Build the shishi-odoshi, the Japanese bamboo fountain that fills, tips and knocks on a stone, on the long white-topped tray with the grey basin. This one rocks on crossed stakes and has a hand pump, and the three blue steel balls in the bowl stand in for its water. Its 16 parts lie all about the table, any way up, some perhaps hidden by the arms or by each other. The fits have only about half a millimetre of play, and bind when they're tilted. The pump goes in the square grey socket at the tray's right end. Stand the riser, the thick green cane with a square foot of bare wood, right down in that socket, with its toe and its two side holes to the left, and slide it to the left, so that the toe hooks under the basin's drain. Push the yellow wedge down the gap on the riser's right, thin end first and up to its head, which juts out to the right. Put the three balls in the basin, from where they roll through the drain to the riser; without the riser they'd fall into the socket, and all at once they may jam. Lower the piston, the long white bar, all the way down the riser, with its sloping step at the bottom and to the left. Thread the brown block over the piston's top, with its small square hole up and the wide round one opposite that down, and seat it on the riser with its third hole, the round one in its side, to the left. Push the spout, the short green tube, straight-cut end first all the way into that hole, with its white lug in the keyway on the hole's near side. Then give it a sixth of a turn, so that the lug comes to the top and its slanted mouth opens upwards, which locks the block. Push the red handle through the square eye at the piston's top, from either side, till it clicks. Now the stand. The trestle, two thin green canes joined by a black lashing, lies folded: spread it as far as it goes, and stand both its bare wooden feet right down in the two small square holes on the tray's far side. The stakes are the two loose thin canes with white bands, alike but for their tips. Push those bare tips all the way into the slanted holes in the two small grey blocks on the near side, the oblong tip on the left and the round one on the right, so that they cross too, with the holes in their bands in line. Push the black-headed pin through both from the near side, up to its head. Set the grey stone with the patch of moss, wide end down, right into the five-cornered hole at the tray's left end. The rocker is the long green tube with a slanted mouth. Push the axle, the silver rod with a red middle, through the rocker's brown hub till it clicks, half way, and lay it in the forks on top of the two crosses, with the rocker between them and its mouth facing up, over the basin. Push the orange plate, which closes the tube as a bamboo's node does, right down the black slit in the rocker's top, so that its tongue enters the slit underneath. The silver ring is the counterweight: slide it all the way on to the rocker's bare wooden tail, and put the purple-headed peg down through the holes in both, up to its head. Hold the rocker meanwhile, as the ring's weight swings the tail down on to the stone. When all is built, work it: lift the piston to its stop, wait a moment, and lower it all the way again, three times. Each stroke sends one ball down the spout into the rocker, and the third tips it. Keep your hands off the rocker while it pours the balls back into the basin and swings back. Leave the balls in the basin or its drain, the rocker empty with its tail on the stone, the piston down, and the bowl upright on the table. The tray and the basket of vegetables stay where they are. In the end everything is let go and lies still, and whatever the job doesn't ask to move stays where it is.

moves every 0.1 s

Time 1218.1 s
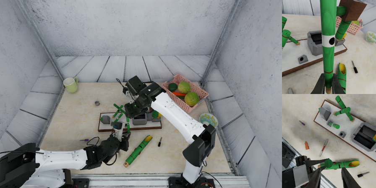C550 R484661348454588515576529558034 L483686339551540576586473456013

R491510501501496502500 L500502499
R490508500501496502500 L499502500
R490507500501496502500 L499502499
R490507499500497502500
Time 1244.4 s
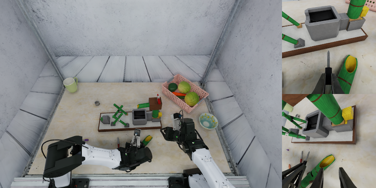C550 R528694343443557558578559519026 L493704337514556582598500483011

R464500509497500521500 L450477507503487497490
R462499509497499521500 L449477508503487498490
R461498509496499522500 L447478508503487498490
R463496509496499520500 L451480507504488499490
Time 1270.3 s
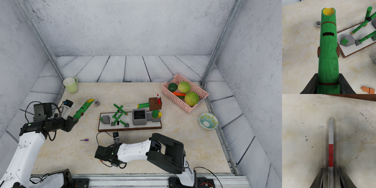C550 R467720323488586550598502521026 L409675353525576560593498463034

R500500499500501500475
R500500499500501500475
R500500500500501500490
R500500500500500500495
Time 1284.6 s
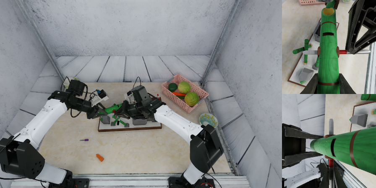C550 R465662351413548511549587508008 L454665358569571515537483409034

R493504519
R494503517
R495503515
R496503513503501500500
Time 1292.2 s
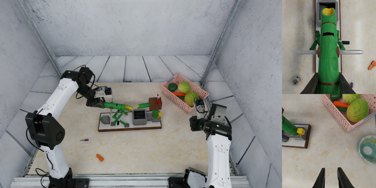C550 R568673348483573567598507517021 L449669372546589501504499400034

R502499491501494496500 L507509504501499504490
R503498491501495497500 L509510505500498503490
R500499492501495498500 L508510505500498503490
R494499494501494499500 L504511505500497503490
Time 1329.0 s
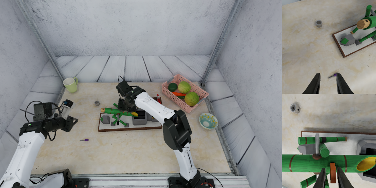C550 R472686373464588529593535510020 L409675353525577559593498463029

R501502499
R501502499
R501501499
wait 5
R505491496 L502501506497497499525
R508482494 L504502512494494498525
R511473492 L505503519489488497513
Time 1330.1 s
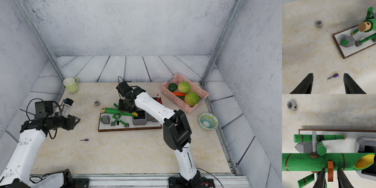C550 R473687372465590527594533509020 L410675355525578558594495466054

R512463491 L506505523486483498500
R509465493502500502500 L504506525485478499500
R508469495503500502500 L503508525484475500500
R506474498504500503500 L501509524484472501500
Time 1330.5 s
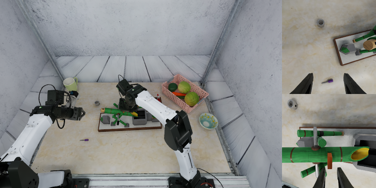C550 R475683370466590526594532509020 L413675365519585550598489482054

R505479498503500503500 L500509523485471502500
R504480499504500503500 L500509522487470504500
R504480499504500503500 L499509521488469505500
R504482500503500502500 L499510521490469507500
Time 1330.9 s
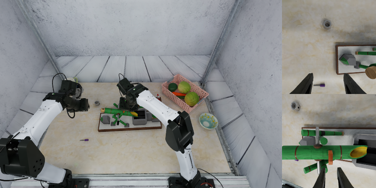C550 R475679370465589528594534509020 L416677375507590543599489507054

R503490500 L498511520491468508500
L497515520493468509500
R499503500 L497518519495468510500
R498503501 L497525519497468511500
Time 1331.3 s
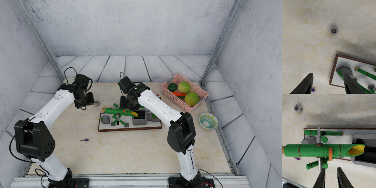C550 R476677370464589529593535509020 L418680384494592538595493531054

R498502501 L497529520498468512500
R498502501 L497532521501469513500
R498502501 L496532522503469513500
R498503501 L496531521506470514500
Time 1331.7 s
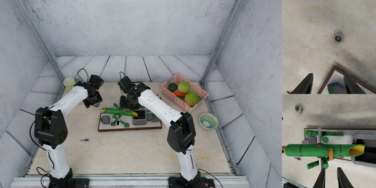C550 R476676370464589529593535510020 L421691393476591533581501558054

R499504500 L496529523508470515500
R499505500 L497528522509471515500
R499505500 L497526520510474515500
R499505500 L494519511507480514500
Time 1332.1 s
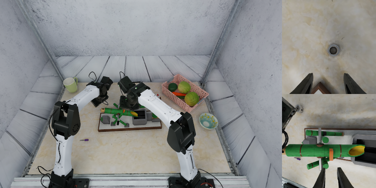C550 R476677370464589529593535510020 L423701403461586533564500576054

R499504500 L493515507507483513500
L492512505506485513500
L494512505506487513500
L495513502504489512500
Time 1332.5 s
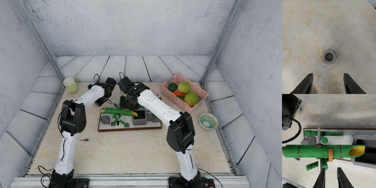C550 R476677370465589529593534510020 L423704407452581534553496585054

L495511497501492511500
L494508496501493511500
L494507497501494511500
L495508497501494511500
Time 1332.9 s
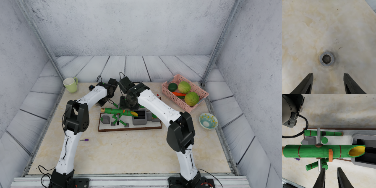C550 R476677370465589529593534510020 L423706409448578534547494588054

L496510497500495511500
L496511496499495511500
L495509495499496510500
L495506493498497510500
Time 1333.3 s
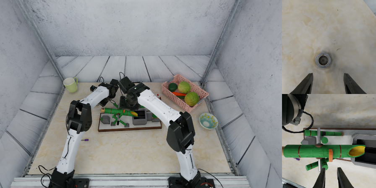C550 R476677370465589529593534510020 L424709411445576534544492590054

L494504491497498509500
L495503491497499509500
L495504491496499509500
L495504491496500509500
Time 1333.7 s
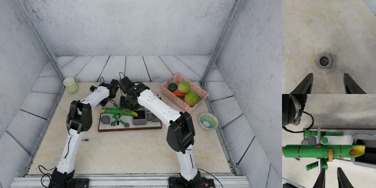C550 R476677370465589529593534510020 L423708411443575533542492590054

L496504492496500508500
L497502494498500505500
L497500496499500503500
L497501498
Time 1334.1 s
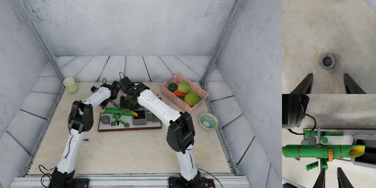C550 R476677370465589529593534510020 L423709409439572532543497590054

L498501498
hold
hold
hold
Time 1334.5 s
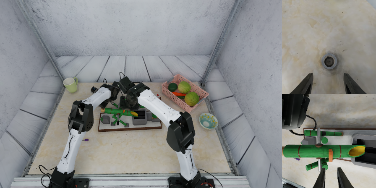C550 R476677370465589529593534510020 L422710408438572531543499590054

L500498501
L500498502
L501497502
L501497502
L501497502
L495503505501498499500
L490508507
L491509507500498500500
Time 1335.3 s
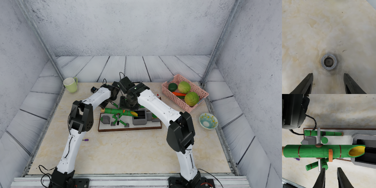C550 R476677370465589529593534510020 L422710409438572531543498590054

L488513508
L488516507
L490518506
L491518505
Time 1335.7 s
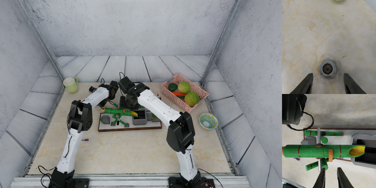C550 R476677370465589529593534510020 L419711411438572531541496591054

L492519503
L493519501
L492521500497500501500
L492521501497500501500
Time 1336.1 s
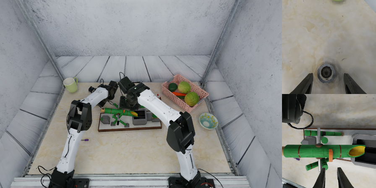C550 R476677370465589529593534510020 L418712412438572532541495591054

L492521501497500501500
L493518501497500501500
L495516499497500501500
L496515498496500501500
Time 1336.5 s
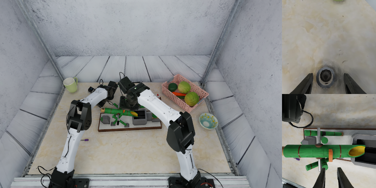C550 R476677370465589529593534510020 L416714413438572532541494591054

L497515498496500501500
L497515498496500501500
L497512498497500501500
L498505499
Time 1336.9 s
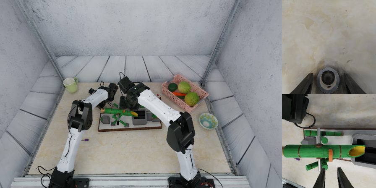C550 R476677370465589529593534510020 L416718412437572530541498591054

hold
L500497501
L500498501
L500498501
L500498501
L500498501
L500498501
L500498501
L501498501
L501498501
L501498501500500499460
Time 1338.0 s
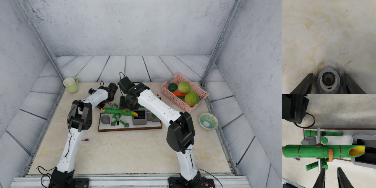C550 R476677370465589529593534510020 L415718412437572529541498591045

L501498501500500499460
L501498500500500499465
L500500499500500500468
L500501498499500500468
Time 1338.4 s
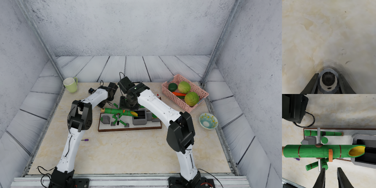C550 R476677370465589529593534510020 L416717413437572530541498591034

L500501498499500500468
hold
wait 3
R499504501498501500500 L500491499
R497508503495501500500 L500482499
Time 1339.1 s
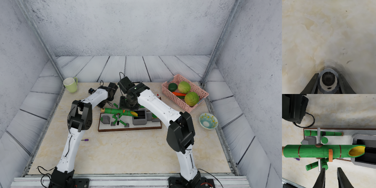C550 R476677370464589529593534510020 L416717412437572529541499591034

R497508503495501500500 L501472496500500496490
R498509501495501500500 L503462494501499492490
R502511498495501499500 L505458487501499485490
R503509498496501499500 L506455481501498480490
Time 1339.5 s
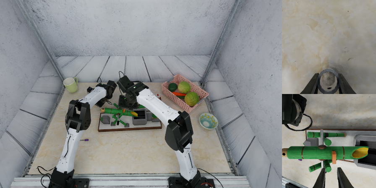C550 R474677371463589528593536509020 L416711409443578527541499591034

R503509498497501498500 L508458476500497475490
R504509498497501498500 L509466472499496473490
R503509499497500498500 L512475470498496472490
R503508499 L514479468497496471490
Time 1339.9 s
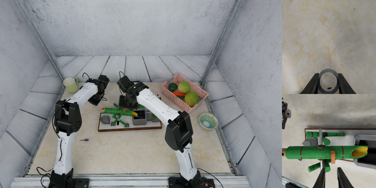C550 R475677371464589527593536508020 L417702402459588524537491593034

R502507499 L515478470498496470490
R501503499 L516475471499495470490
L516473471500495470490
L517473471500495470490
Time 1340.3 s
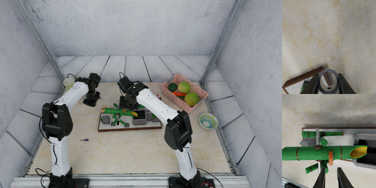C550 R475679371465590525594535507020 L419695392487597520528485595034

L518473471500495469490
L518473471500495469490
L518473471500495469490
L519472471500495469490
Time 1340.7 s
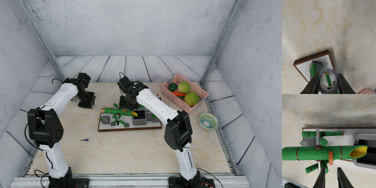C550 R475679371465590525594535507020 L421689383512597518517480596034

L520472473501495470490
L520474475502495472490
L518479482502496478490
L520483488503497481490
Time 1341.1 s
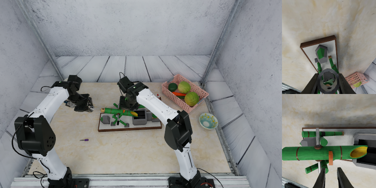C550 R475679371465590525594535507020 L424684374533593519507478597034

L521486493503498484490
L520489494503498486490
L516488497503499489490
L515489500504499492490
